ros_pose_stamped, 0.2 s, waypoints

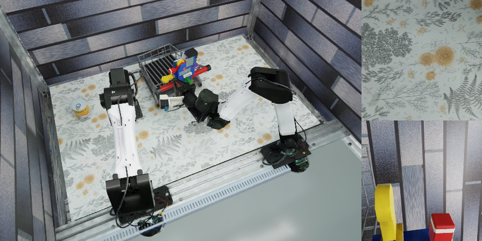R 347 43 213, 97 18 14, -13 -5 99, 0. L 225 274 232, 43 0 -90, 0 -100 0, 12. Camera -344 303 955, 55 -22 -81, -38 -92 0
right_pose: {position: {x: 0.3473, y: 0.0426, z: 0.2132}, orientation: {x: 0.425, y: 0.499, z: 0.588, w: 0.474}}
right_gripper: {position: 0.0000}
left_pose: {position: {x: 0.2248, y: 0.2741, z: 0.2321}, orientation: {x: 0.976, y: -0.002, z: 0.219, w: 0.000}}
left_gripper: {position: 0.0122}

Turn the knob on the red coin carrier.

right_pose: {position: {x: 0.3689, y: 0.0468, z: 0.2171}, orientation: {x: 0.440, y: 0.485, z: 0.601, w: 0.458}}
left_gripper: {position: 0.0117}
